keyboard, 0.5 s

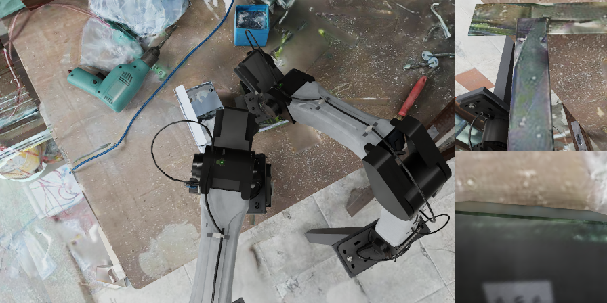R 87 957 290, -6 97 24, 94 -3 35, 91. L 68 805 76, 40 92 -5, 3 4 100, 28. Camera 986, 0 98 18, 100 0 0

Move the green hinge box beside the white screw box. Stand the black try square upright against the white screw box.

R> r1 L> s1 x28
